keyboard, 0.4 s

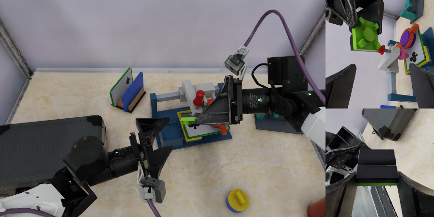R 104 442 311, -94 28 17, 33 80 50, 56. L 20 476 278, 94 0 34, 12 93 -34, 82. Camera 719, 1 79 61, 100 -2 0

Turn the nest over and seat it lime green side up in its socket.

R> a4 r8 w11 k20 e5 j4 x41 L> d18 r5 w10 i7 q3 l2
